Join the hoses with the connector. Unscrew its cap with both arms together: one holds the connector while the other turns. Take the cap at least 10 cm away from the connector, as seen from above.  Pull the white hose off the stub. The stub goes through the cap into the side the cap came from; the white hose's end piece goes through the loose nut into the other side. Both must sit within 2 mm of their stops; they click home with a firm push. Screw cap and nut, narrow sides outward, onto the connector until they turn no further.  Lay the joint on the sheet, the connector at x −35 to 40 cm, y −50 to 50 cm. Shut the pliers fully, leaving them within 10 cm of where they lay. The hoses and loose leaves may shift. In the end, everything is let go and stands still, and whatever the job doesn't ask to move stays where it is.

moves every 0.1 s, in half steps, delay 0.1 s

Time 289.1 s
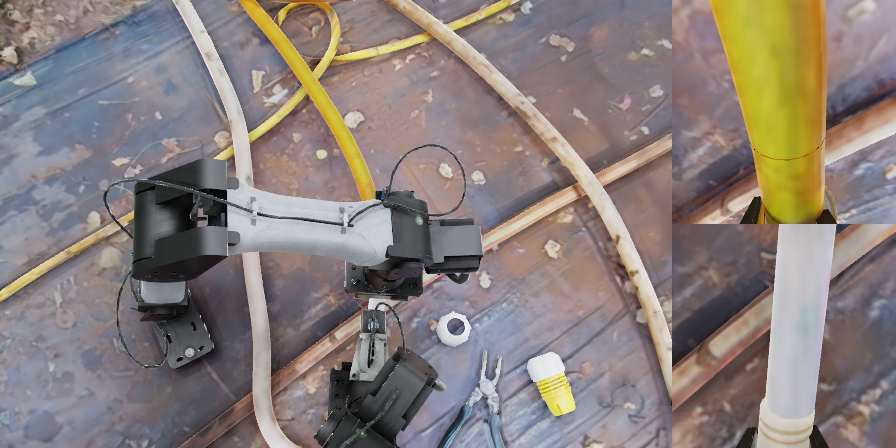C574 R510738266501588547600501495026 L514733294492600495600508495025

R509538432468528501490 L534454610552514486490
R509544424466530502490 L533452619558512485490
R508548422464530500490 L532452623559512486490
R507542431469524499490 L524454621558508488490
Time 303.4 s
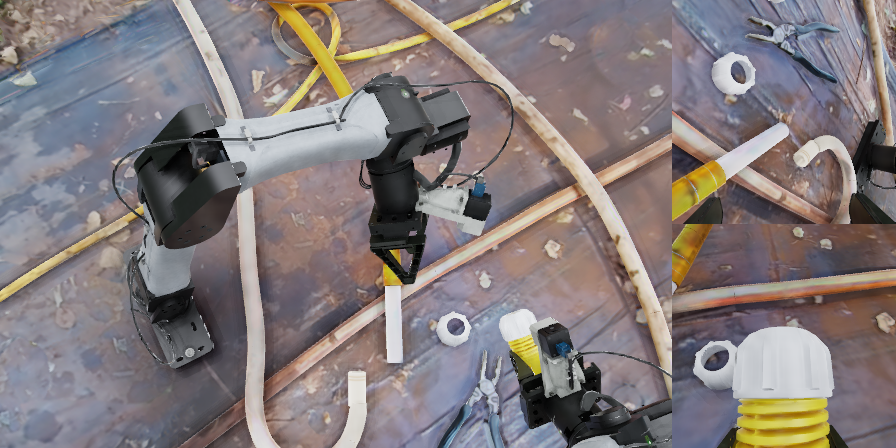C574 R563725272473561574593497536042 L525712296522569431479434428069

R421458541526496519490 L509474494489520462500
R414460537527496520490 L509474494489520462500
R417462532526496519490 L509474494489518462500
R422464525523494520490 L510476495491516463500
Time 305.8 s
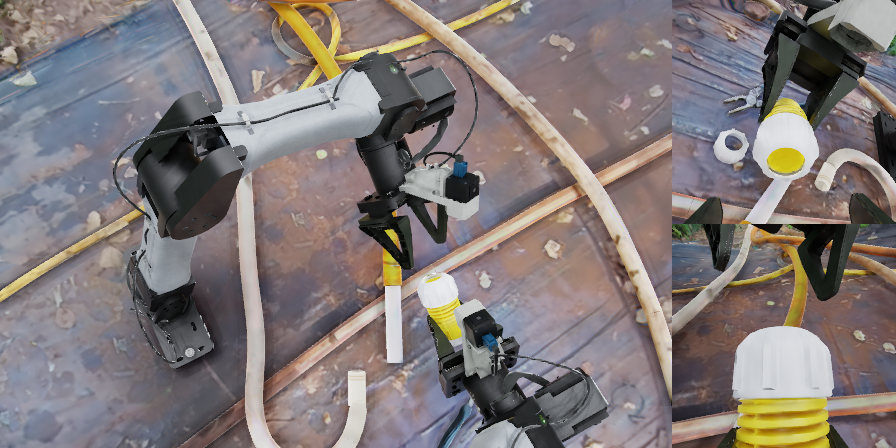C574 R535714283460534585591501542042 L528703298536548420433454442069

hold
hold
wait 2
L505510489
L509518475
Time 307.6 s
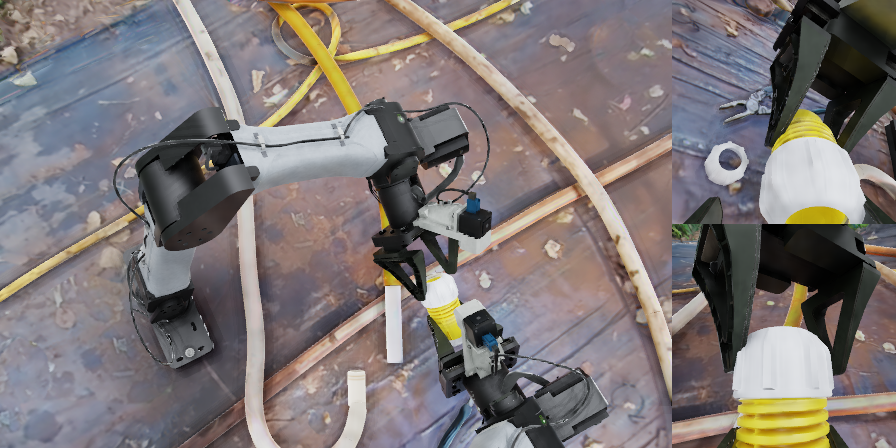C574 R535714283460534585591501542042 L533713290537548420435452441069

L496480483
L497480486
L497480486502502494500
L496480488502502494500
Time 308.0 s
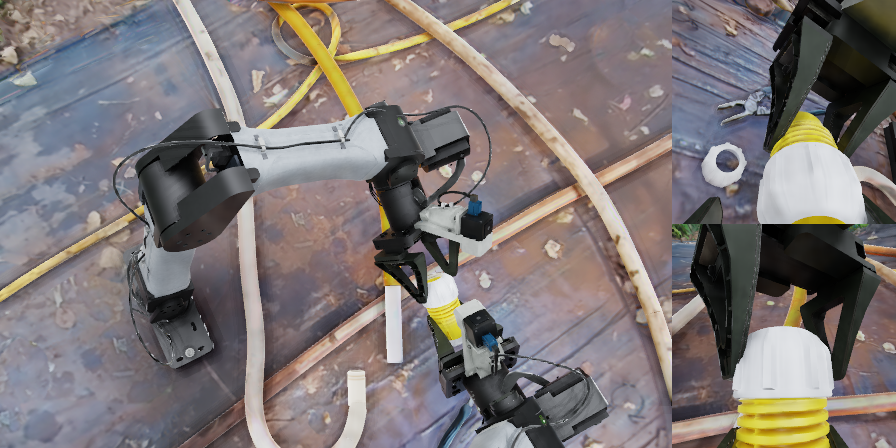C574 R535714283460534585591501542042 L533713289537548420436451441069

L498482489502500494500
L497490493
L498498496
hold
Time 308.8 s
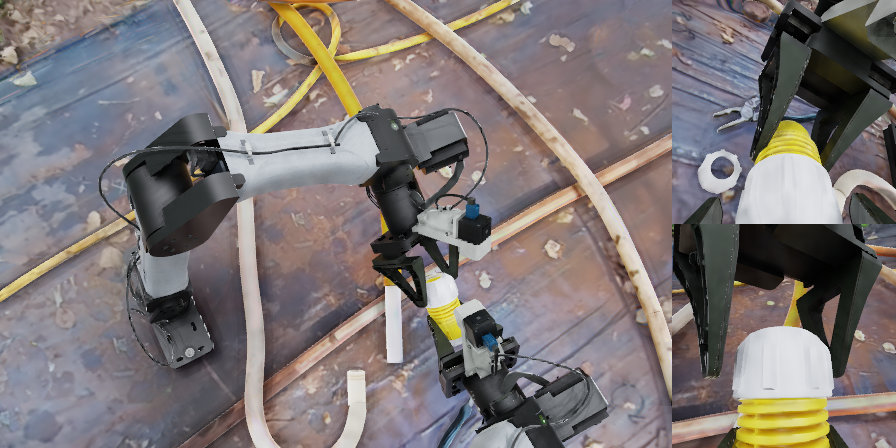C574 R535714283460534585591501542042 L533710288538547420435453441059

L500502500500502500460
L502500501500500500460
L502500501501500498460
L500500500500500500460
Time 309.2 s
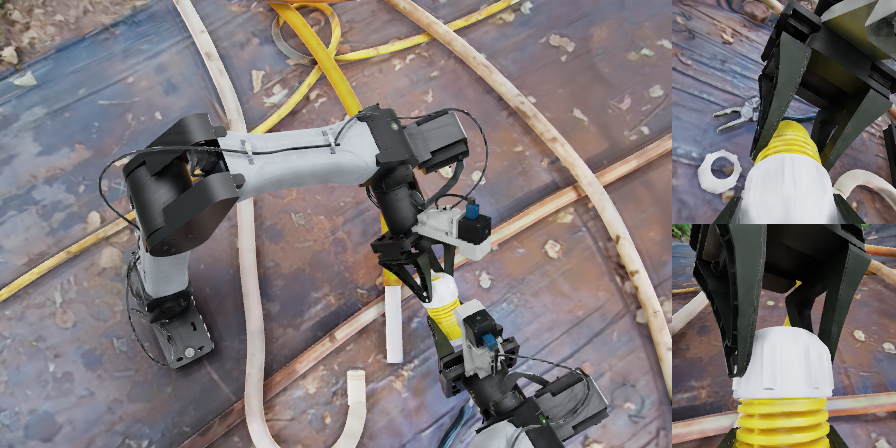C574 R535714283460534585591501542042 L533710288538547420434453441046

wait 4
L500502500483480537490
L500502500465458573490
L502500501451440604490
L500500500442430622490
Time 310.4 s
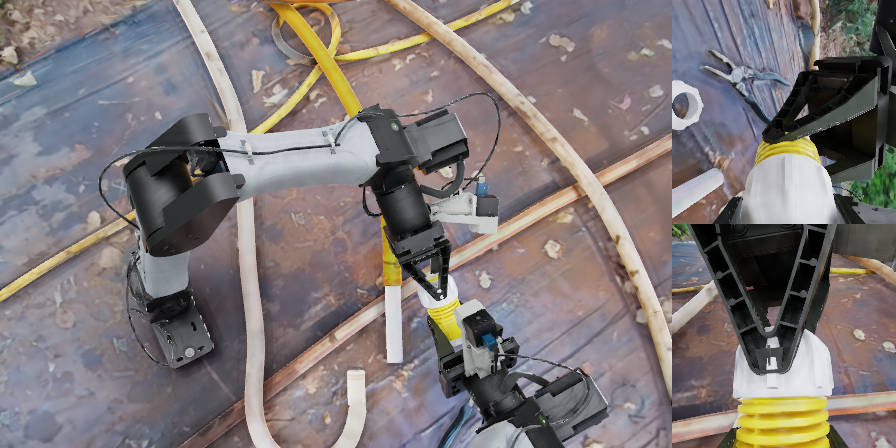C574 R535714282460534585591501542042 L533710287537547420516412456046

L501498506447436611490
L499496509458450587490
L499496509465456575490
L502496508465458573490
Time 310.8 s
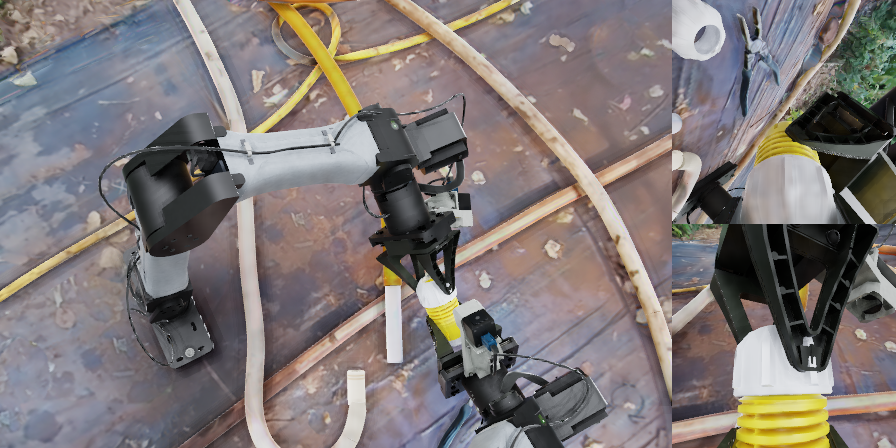C574 R535714282460534585591502542042 L532710288537547420567427489046

L503498507464456574490
L504498505463456576490
R504502493 L500494512472468558490
R510506485 L494488520483480537490
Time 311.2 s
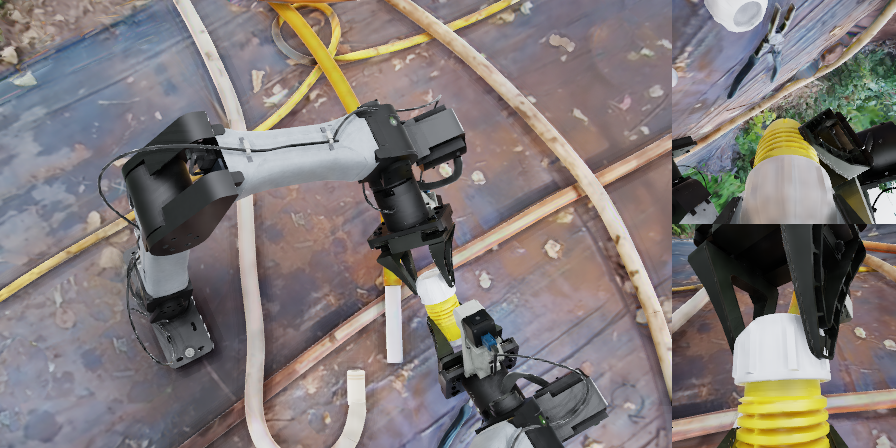C574 R535715282460535585591502542042 L532710288537546420587453513046

R521512468 L489486538490488520490
R533518457 L487484556496492507490
R547518450501502491490 L486488577500494500490
R548518452503500488490 L484496580503496495490
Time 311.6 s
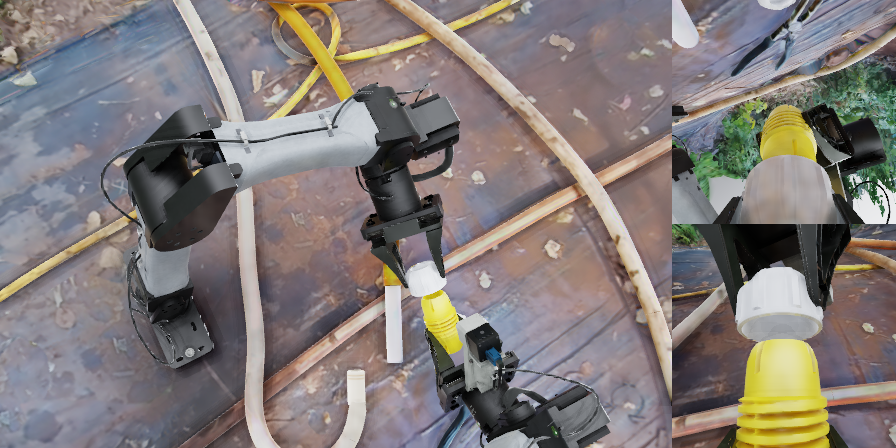C574 R535714277458533585590507542042 L528706292535545418592468522046

R542516461505498484490 L489500569505500492490
R531516477504496483490 L491504561508502491490
R521516490502496487490 L492506552508502491490
R517516496498496492490 L492510549509500494490
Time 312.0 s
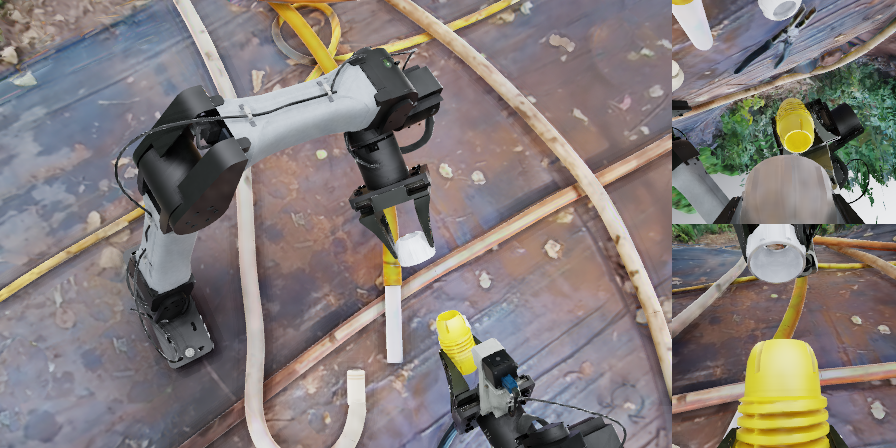C574 R539714271459532586591503542042 L525704301536544418592468523046

R515518495 L491512544507500497490
R515518495 L491514539507500500490
R513520494 L492516538507500500490
R510518495 L493514536506500502490
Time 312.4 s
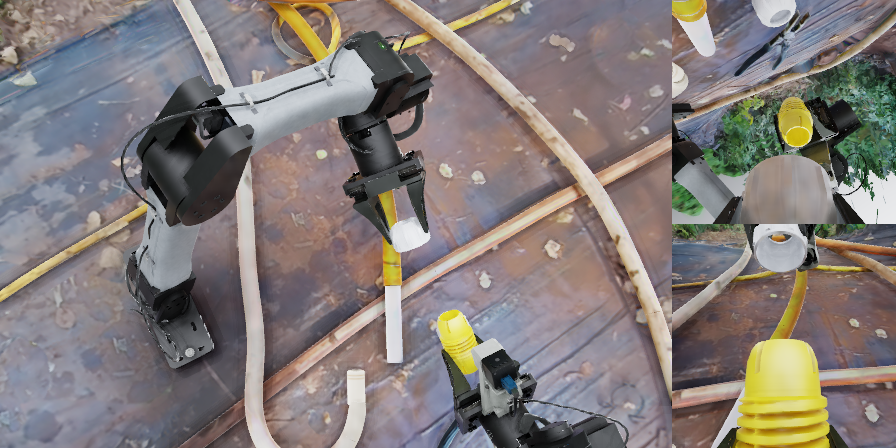C574 R540715272459532585590501543042 L524704305537543418591465523046

R508512495 L492514535506500502490
R504506498 L492514535506500502490
L493514529505500503490
L496514524505500503490
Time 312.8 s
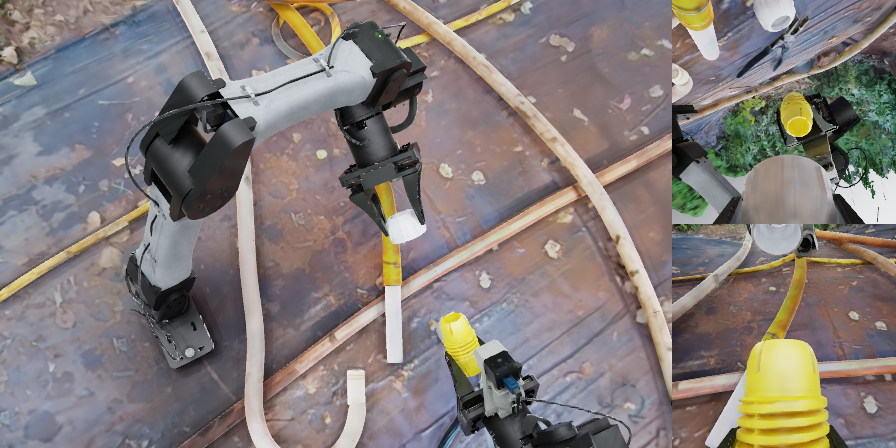C574 R541716271459534585590501543042 L523704308537543418591464522046

L497514519505500503490
L498514518504498505490
L498514518504498505490
L498514518503498507490
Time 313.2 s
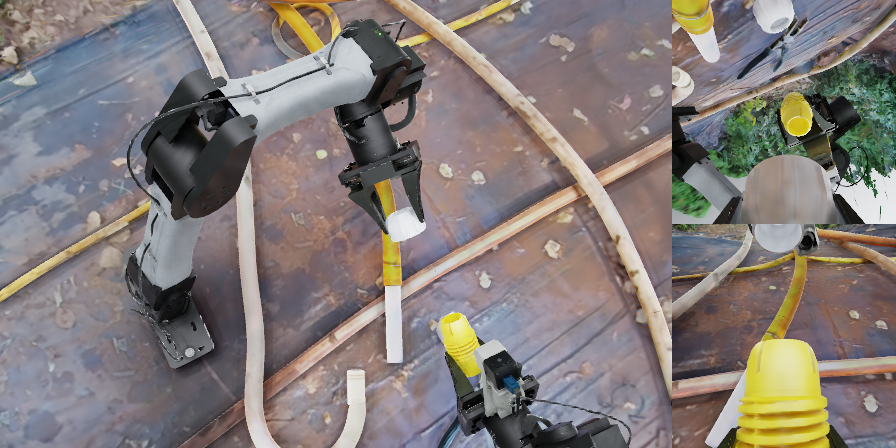C574 R541716271459534584590501543042 L523704308537543418590463521046

L499512516504498505490
L498508511
L499502504
hold
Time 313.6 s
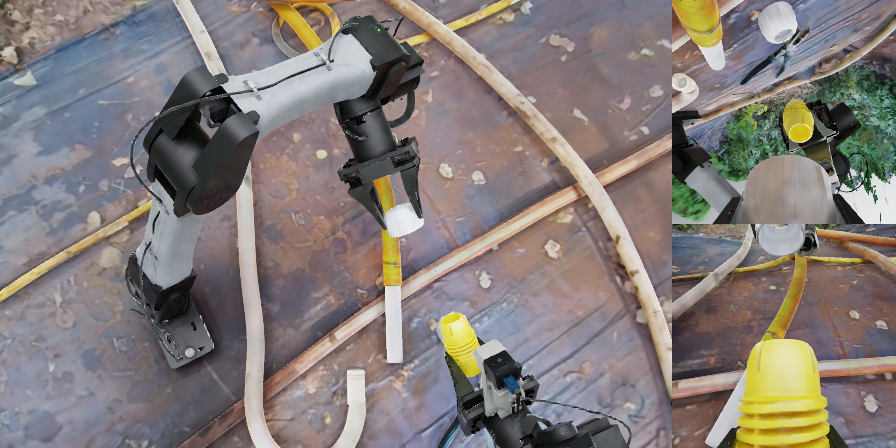C574 R541717271459534584590501543042 L522705310537545419591464521046

hold
hold
hold
R494496513 L503496495505500503490
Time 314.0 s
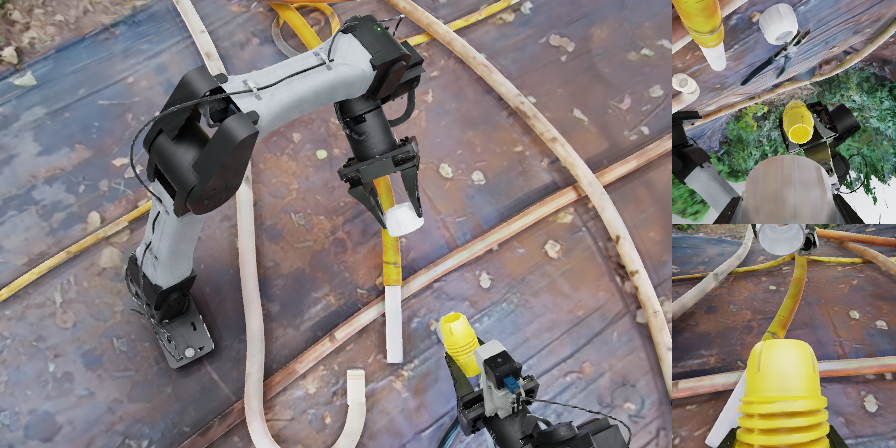C574 R541717271459534584590501543042 L522705310537546419591465522046

R488494526 L506494487513500506490
R478490538 L511488476524500511490
R462484547500500507490 L511476462532500516490
R451478549498500511490 L509462449537500520490
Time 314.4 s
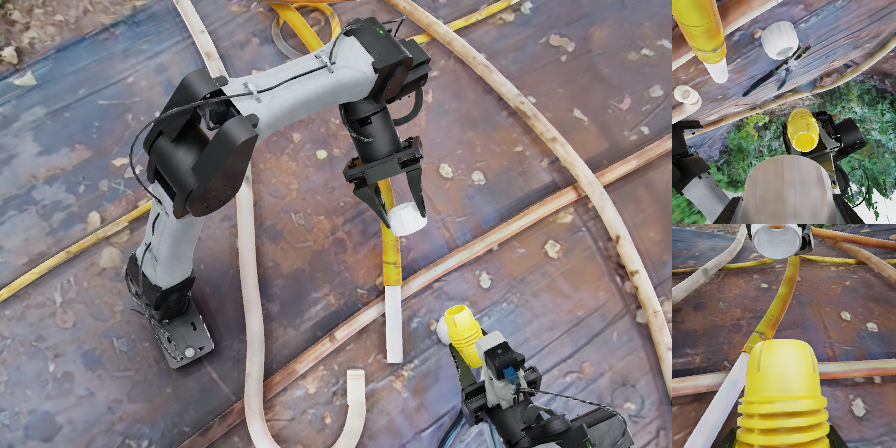C574 R542718275461536585590497543042 L524707310535553423592467520046

R452474548498502513490 L508460455537498520490
R457476534497502515490 L505470470531498515490
R466482516496504517490 L503482473527496513490
R475488503497502512490 L505486474525498509490
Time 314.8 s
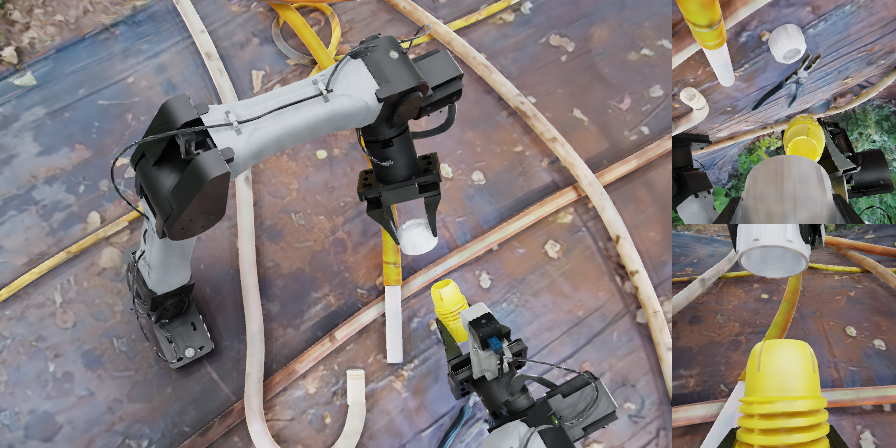C574 R538716282461535585590498543042 L526704304529567432595473514046

R478488500500500507490 L505482470522500507490
R478488500 L503478478516500501490
R480488501 L502480482513500499490
R478488500 L502482482510500495490
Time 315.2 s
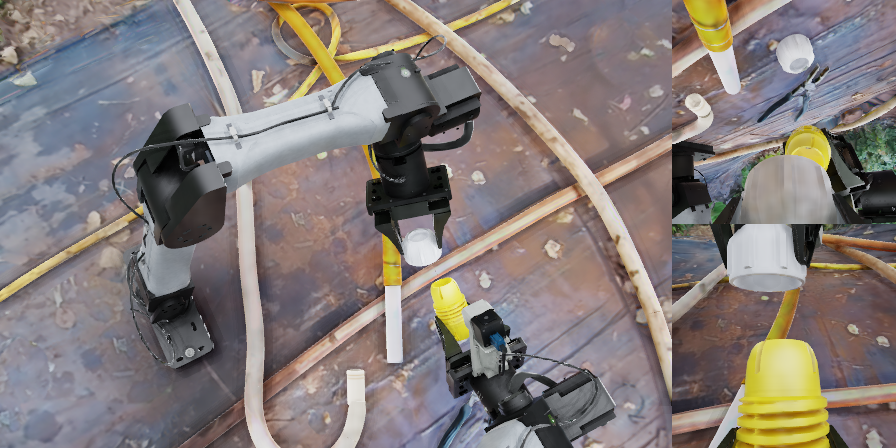C574 R538716282461535585591501542042 L528704301524574438597479512046

R483488501 L505484477509502494490
R489490502 L503484473509502494490
R494496501 L499486473507502497490
L495488475507502497490
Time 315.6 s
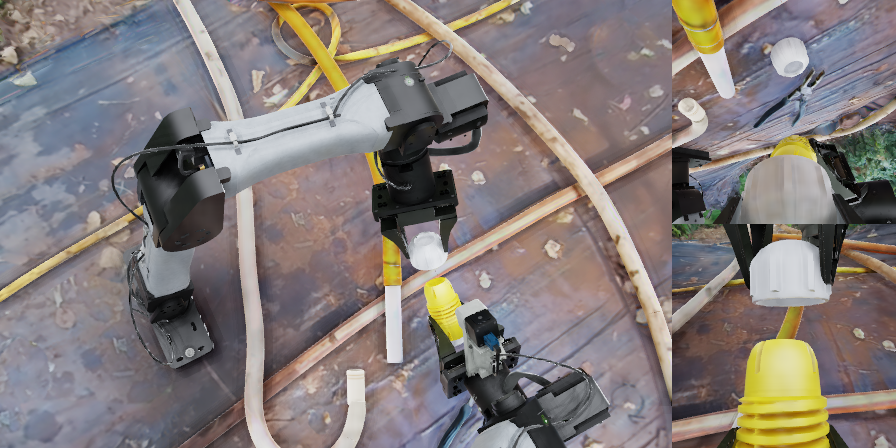C574 R535714282460535585591502542042 L530705299525576440597478512046

L491488480
L489488483
L488488485
L488490485
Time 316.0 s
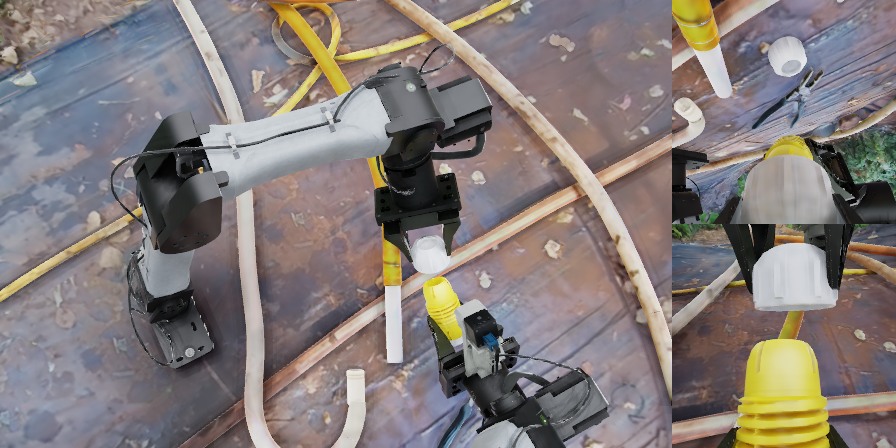C574 R535714282460534585591502542042 L530704298525577441597478512046

L492490487
L494496494
L497500498
hold
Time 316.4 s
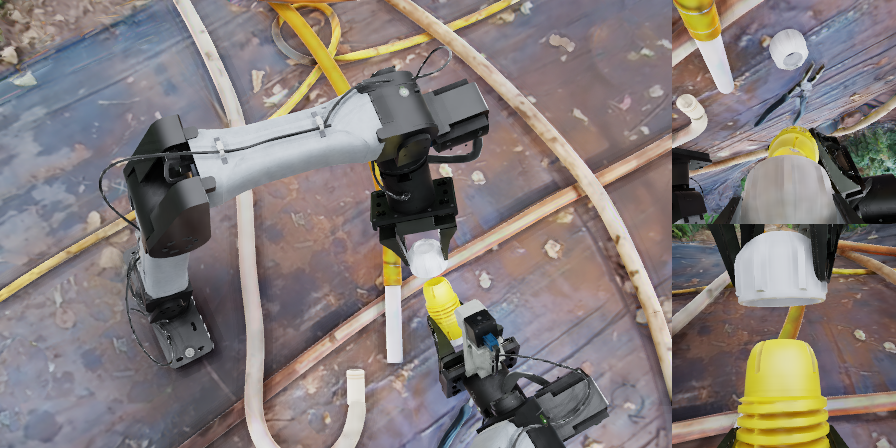C574 R535714282460534585591502542042 L529703297526577442597476511046

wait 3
L505502492497502501490
L508504484
L510508480496502502490
L511512479
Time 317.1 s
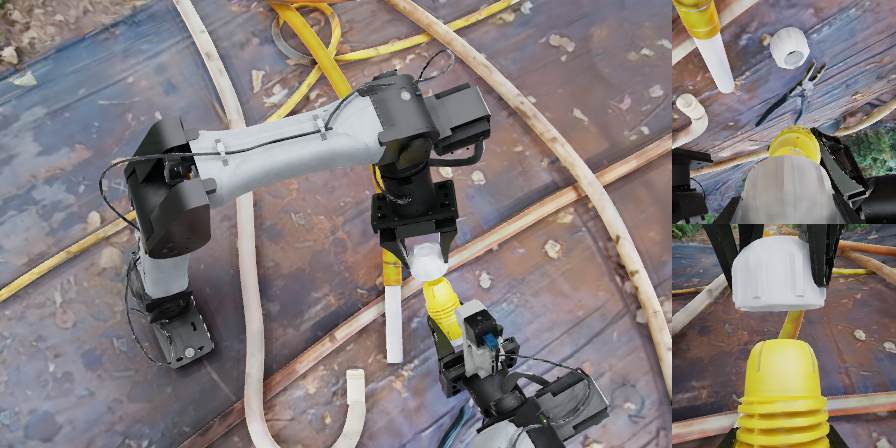C574 R535714282460534585591502542042 L529703295525577442597476510046

L509516482495500504490
L509518482495500504490
L506518487495498504490
L505518492495498504490
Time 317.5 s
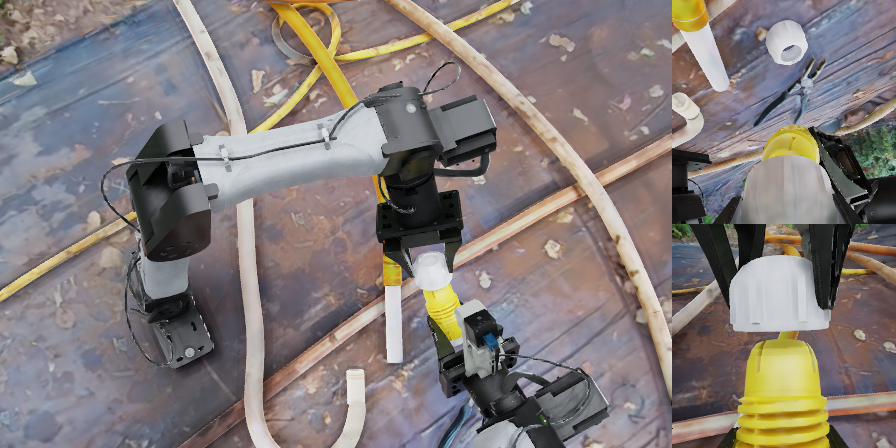C574 R535714282460534585591502542042 L531704293525577442597475509046

L502518497495498504490
L501516498493500503490
L501516498482500498490
L501516498470500490490
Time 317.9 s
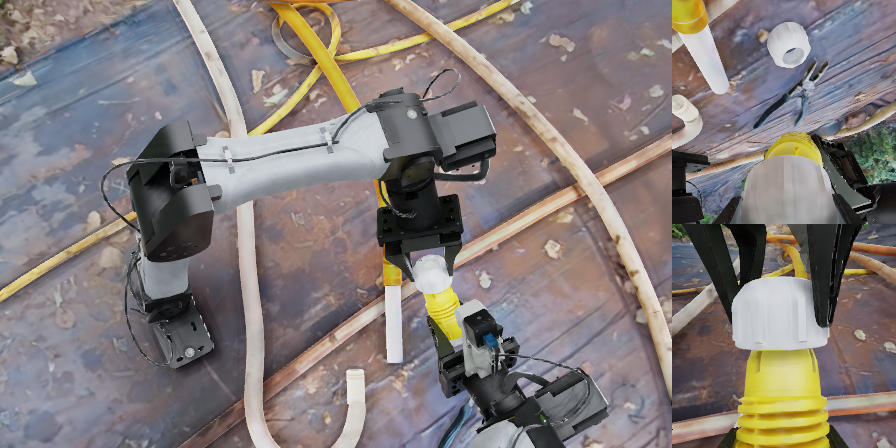C574 R535714283460534585591502542042 L531706292525577441597476510046

L502514494459502486490
R502496501 L501510496452502483490
R502492501 L505506489451502480490
R502494501 L506504483450502482490
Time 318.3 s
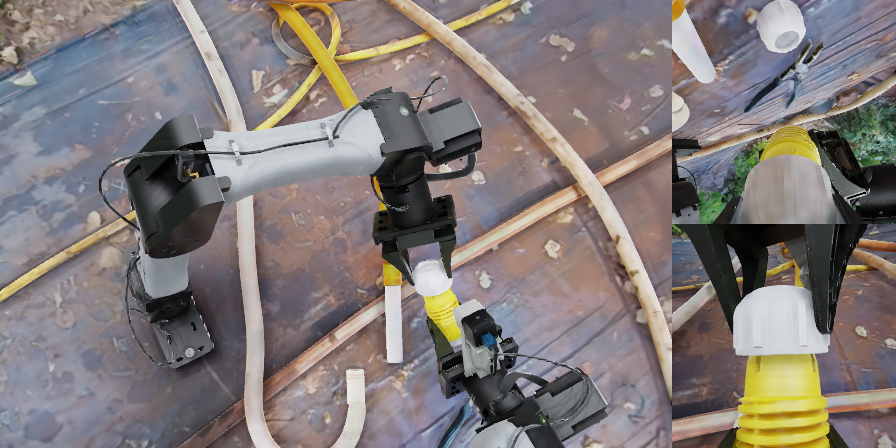C574 R535715282460535585591502542042 L531708291531564429594471515046

R502494501 L506504483462502489490
R502496501 L508504484471502493490
L511506483479502496490
R504502501 L511508483482502498490
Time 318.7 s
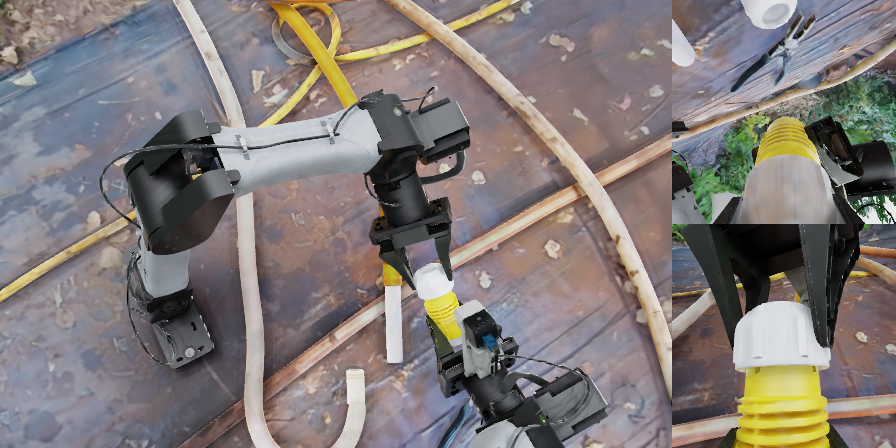C574 R535714283459533585590502543042 L532708290535551422592466519046

R504502501 L510508480486502500490
R503502499 L510508485502524463490
R503502499 L508504488520546425490
L507504490535566394490
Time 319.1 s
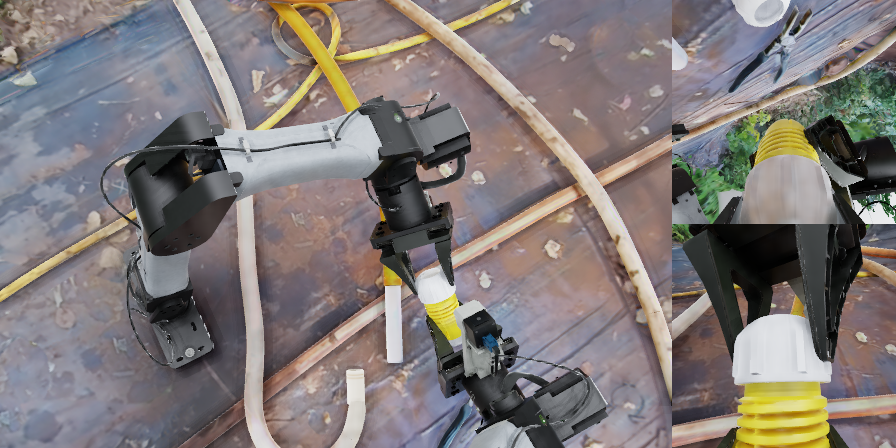C574 R535714283459533585590502543042 L532709289535550421590458514046

L507502490545576376490
L508502491548580367490
L507502493550582363490
R503502499 L505502492552584362490
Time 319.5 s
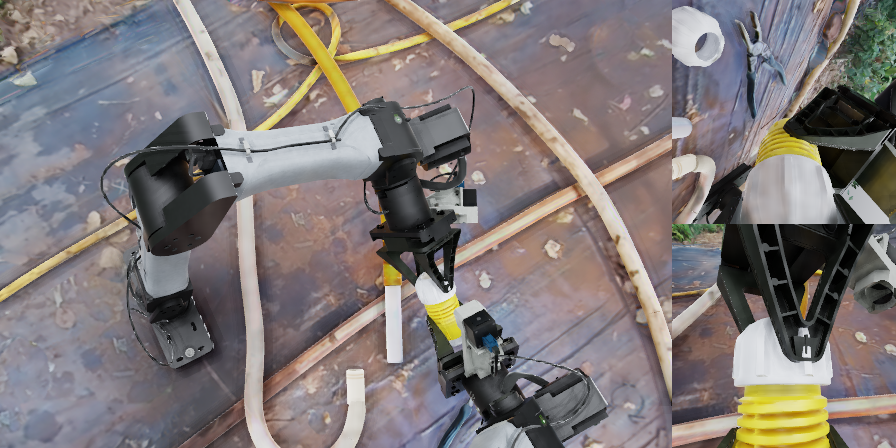C574 R535714283459533585590502543042 L532709288535550421551419471046

R503504499 L506502494551584359490
R506508499 L507504497535560399490
R504508498 L507504497517538437490
R504508498 L507504497505520467490
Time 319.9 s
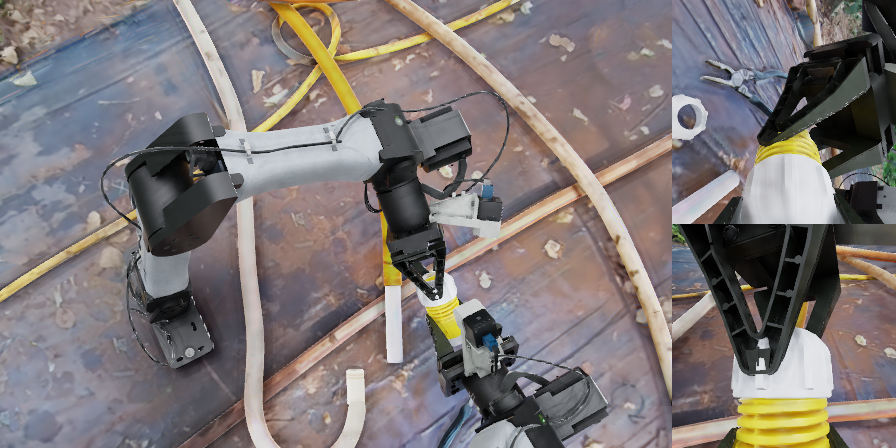C574 R535713283459532585590501543042 L532709288535550421486419443046

R503508499 L505504496496512483490
R503508499 L504504498494506491490
R501508498 L505504496493504493490
R501506498 L504502498493504496490
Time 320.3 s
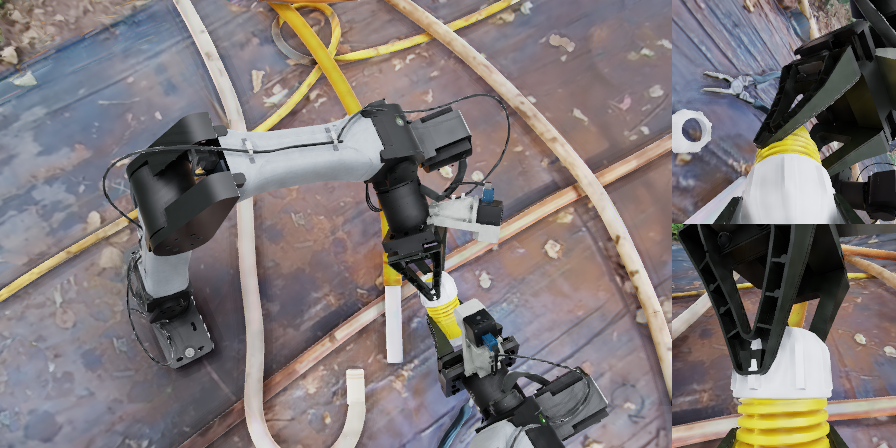C574 R535713283459533585590501543042 L532709288535549420476423441046

R500504500 L504500498494502498490
L503496499
L503494499
L503492499
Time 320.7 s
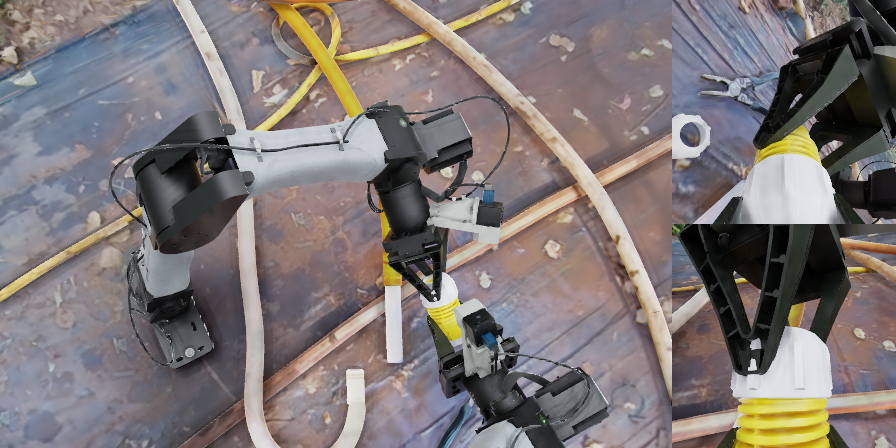C574 R535714282460535585591501542042 L533710288535547419473422443046

L503492499
L502494501
L502494501
L503494499
L503494499
L502494501
L502496501
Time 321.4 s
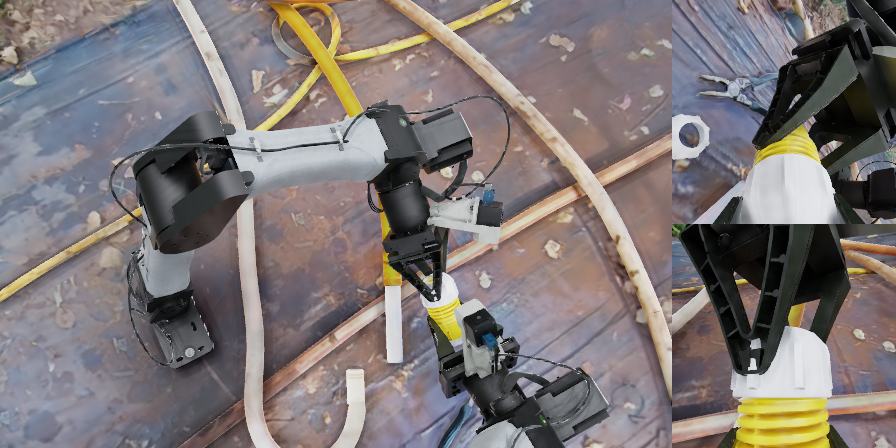C574 R535714282460535585591501542042 L533710287535547419473422443046

hold
hold
hold
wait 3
L502498501499500497519
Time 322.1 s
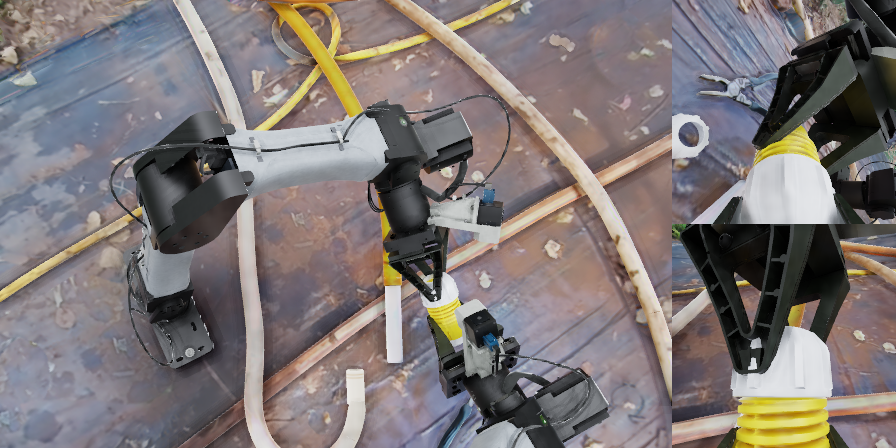C574 R535714282460534585591502542042 L533710287535547419474422444046

L500498500499500497519
L500498500500500500517
L498510503
L498510503506500502500
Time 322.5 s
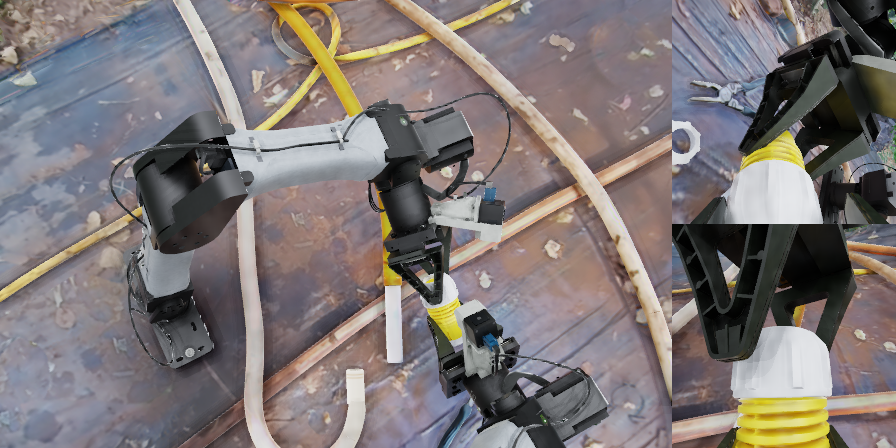C574 R535715282460534585591502543042 L533708287535544417472420446064

L498512503506500502500
L498512503505500503500
L489502521505500503500
L480490537
R497498493496502502490 L483482551505500496500
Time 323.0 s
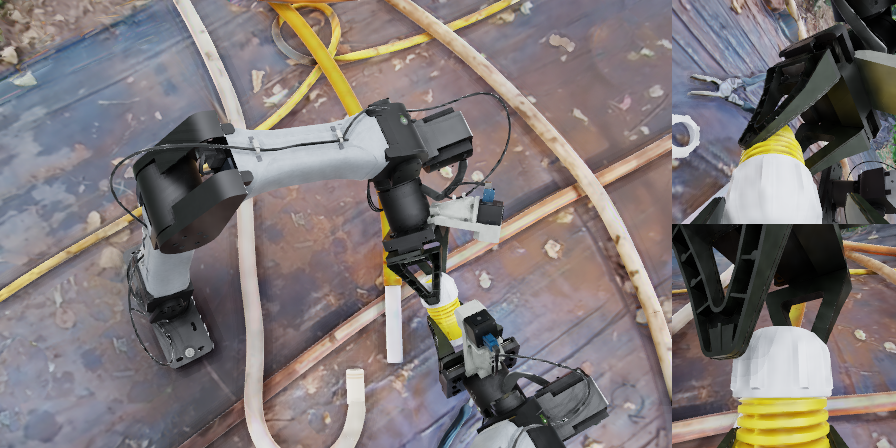C574 R535715283459534585590502543042 L532708288534545418476420446064

R499502487493502503490 L486476558505502489500
R498504482492504505490 L494488539489482528500
R495504478492504505490 L500500522473462568500
R495504471491504506490 L502508508457444603500
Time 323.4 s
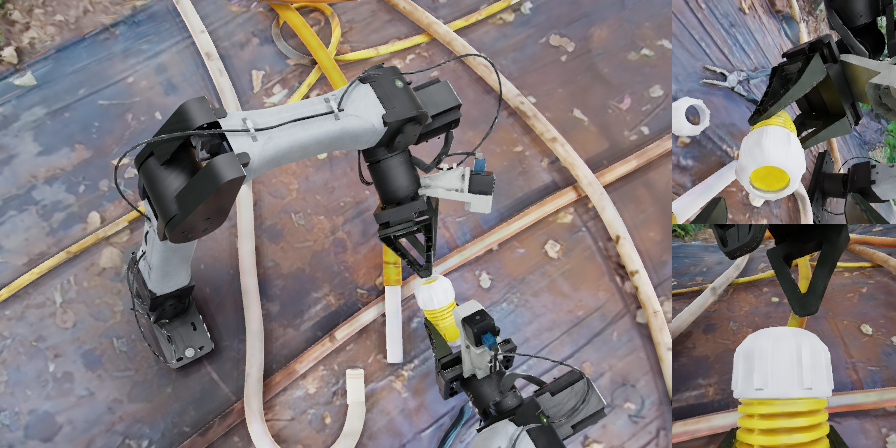C574 R534715282459536584590506542042 L529704295535546418484417447064

R493506462490506508490 L500510507448432624500
R494508458488506507490 L500510507443426632500
R491510456487506508490 L500510507441424638500
R487512454486506507490 L498510506439422642500
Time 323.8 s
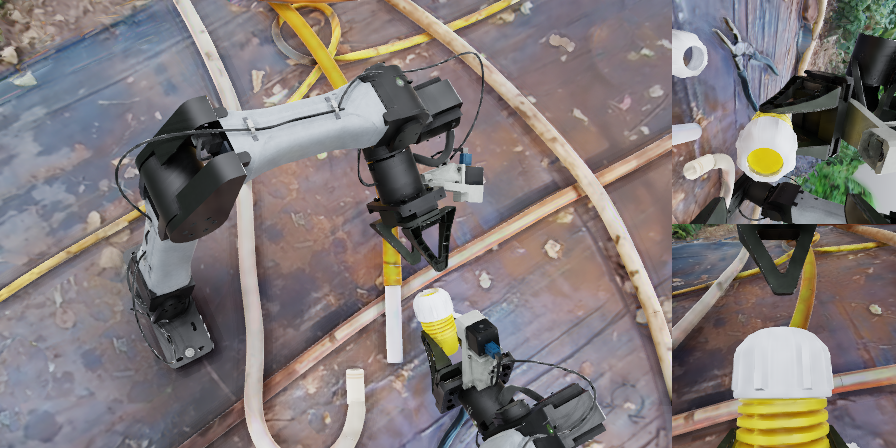C574 R533717277458539582591516539042 L529703295534545418546415473064

R484514451486506507490 L498510506439422642500
R483514449485506509490 L496518502462444609500
R483514449485504509490 L494524498485466574500
R483514449485504509490 L489536495511486550500
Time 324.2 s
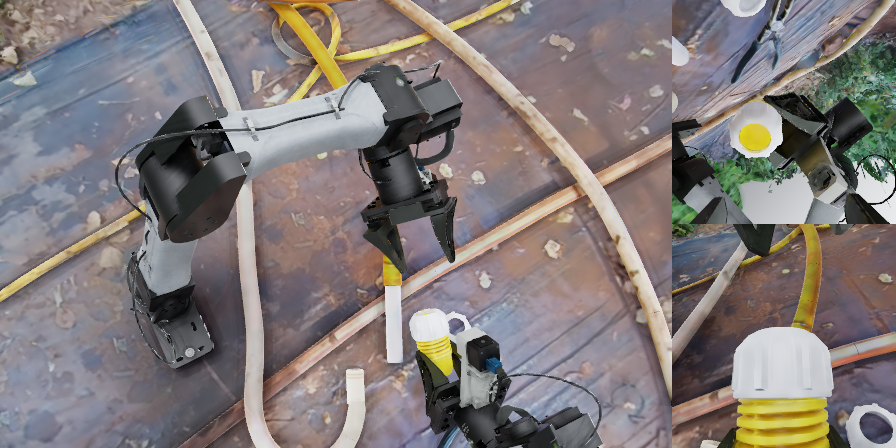C574 R531719270458543580590526534042 L529704295534546418589456512064

R482516450485504509490 L484544492526498541500
R481518449483506511490 L480548487538504537500
R481518449483506511490 L479548491545506534500
R479516448483504511490 L477544499549506532500
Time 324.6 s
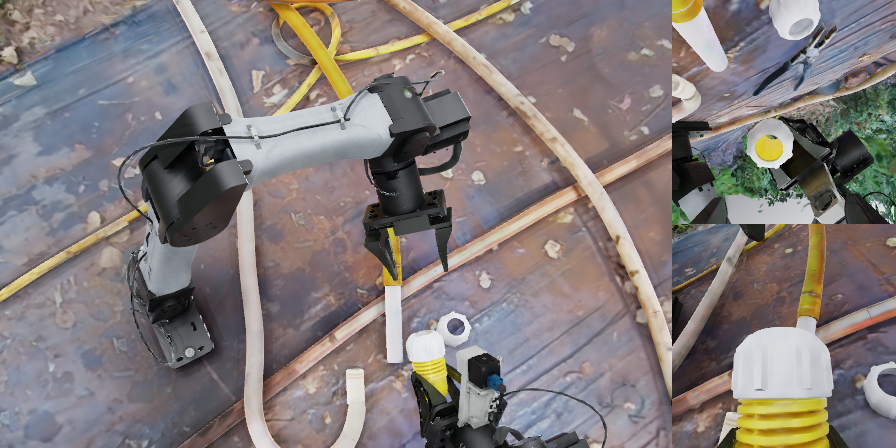C574 R530721263456547577589536529042 L527710293524560423596474510064

R479516448483504511490 L477538506552504529500
R479516448483504511490 L477532514556504524500
R479518448482504512490 L476526518557502523500
R478518450482504512490 L479516525559500519500
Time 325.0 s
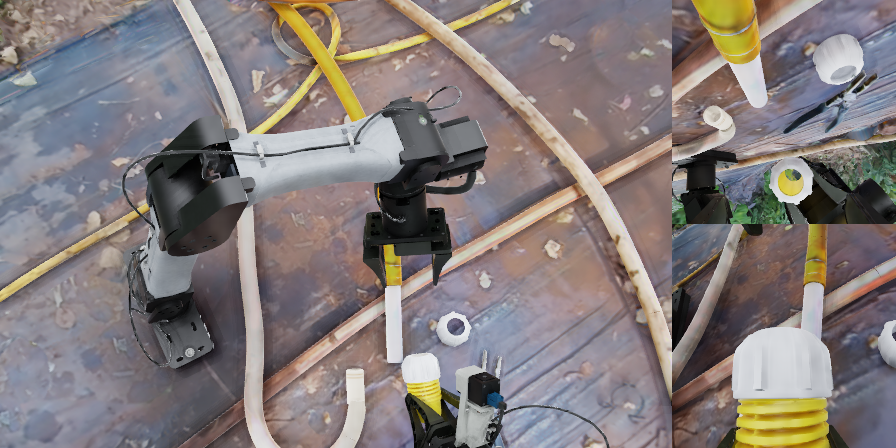C574 R528724256455550574587545522042 L524717292510578438599488501064

R476518449481504514490 L481510529561500516500
R474520448481504514490 L484504532562498514500
R475518450481504514490 L484500535560498510500
R479514463486502510490 L488496533548496507500
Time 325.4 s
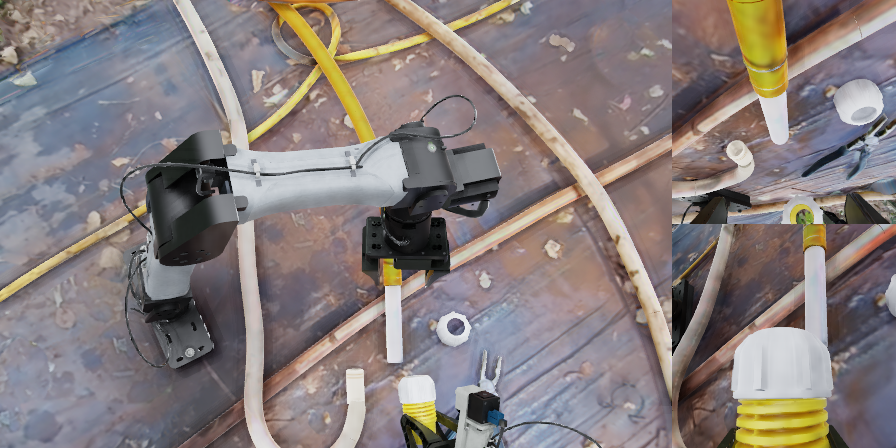C574 R526726249454553571584552515042 L522720293501592460600497496064

R479512467488502511490 L490492534543496504500
R479512470490502512490 L492488531539496502500
R479512470490502512490 L493486526536498500500
R480512473490502512490 L495484523534498498500
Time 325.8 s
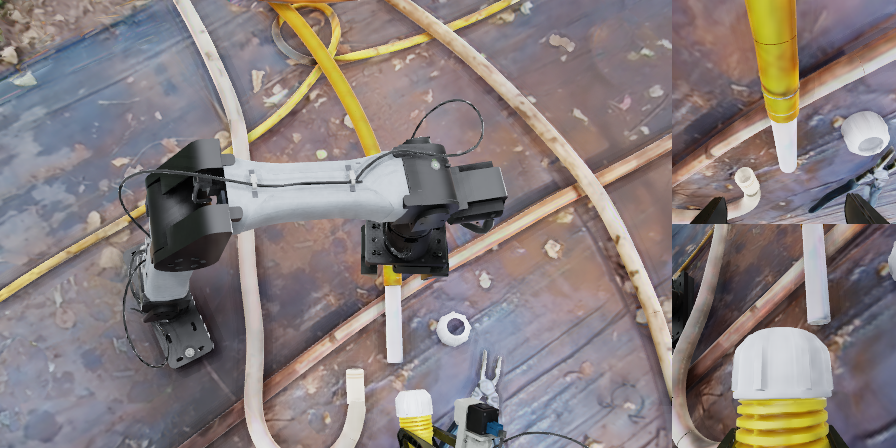C574 R525727245453556568582556511042 L521721296498597477600502497064

R478510479492502512490 L496484521527498499500
R481508485495500508490 L497490519525498497500
R482506488496500509490 L496496521528498497500
R484506492497502508490 L496500521530498498500
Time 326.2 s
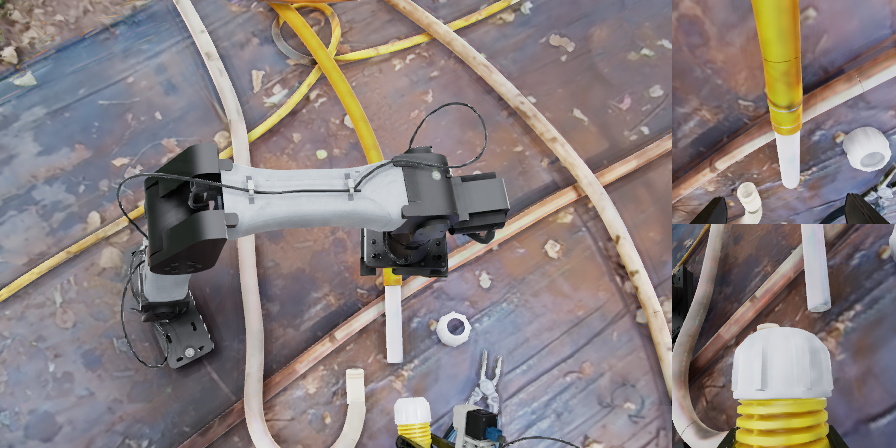C574 R525728242452557567581557509042 L521721297497599487600503497064

R484506492497502508490 L494500517525498497500
R485506493497502508490 L490500515519498500500
R490504493 L487500513514498500500
R493502496 L489498510512500500500
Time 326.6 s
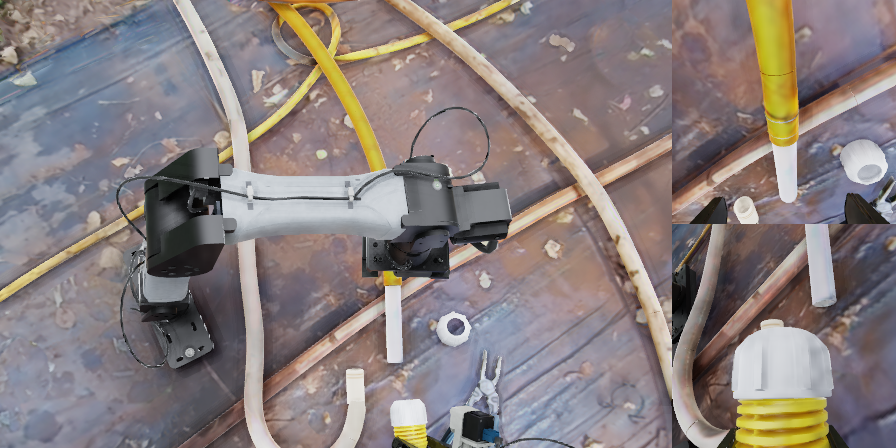C574 R523729242451557567580559509042 L522721299497600494600503498064

R495500497 L487498508510500499500
L488498507510500499500
L492496505507500500500
L497498505
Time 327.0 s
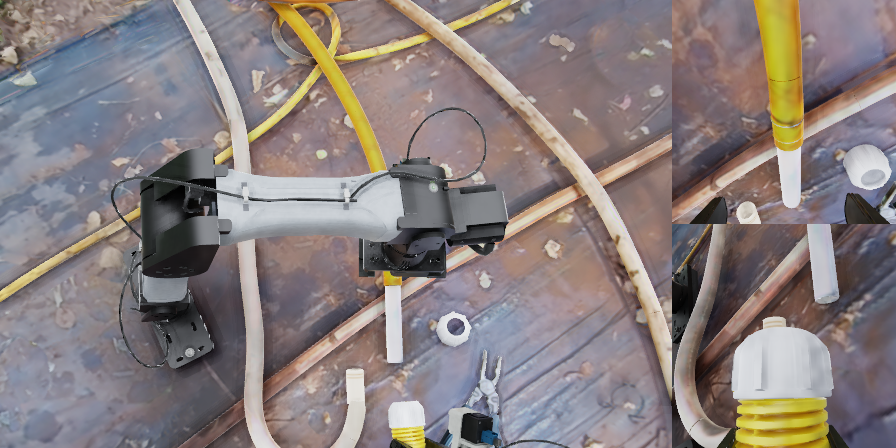C574 R523729241451556566580560508042 L521721299497600497600503498064

hold
hold
hold
hold
